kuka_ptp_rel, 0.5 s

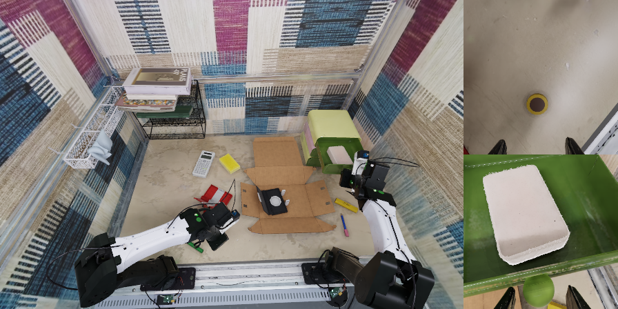R joints -23 62 45 -20 -5 -4, 321 -430 189, 75 -23 -61, -29 -96 0, 44. L joints -57 70 42 -47 -1 -1, 130 109 75, 14 -21 -97, -83 -56 0, 47. Camera -109 46 883, 63 0 -78, -3 -100 -3

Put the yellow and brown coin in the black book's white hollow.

R: PTP_REL {A1 1.52, A2 10.97, A3 26.79, A4 -23.03, A5 1.01, A6 -1.21}
R: GRIP(48.9)
L: GRIP(46.0)
